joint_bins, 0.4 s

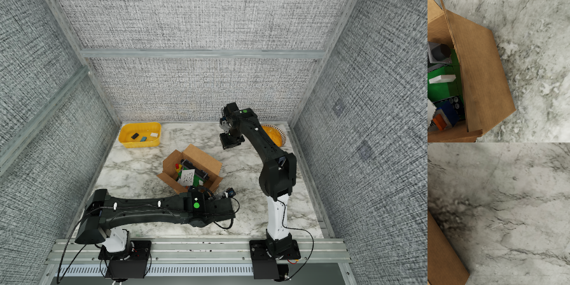R joints 21 117 117 -75 -7 0, 410 -123 186, 18 20 -96, 39 -91 -11, 31. L joints -81 98 84 -62 -31 -17, 139 -39 173, 55 -12 -83, -75 -52 -42, 0. Camera -125 -52 873, 63 -1 -78, 0 -100 0

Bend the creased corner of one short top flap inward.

128 128 128 128 128 128 84 127 128 127 128 128 128 0
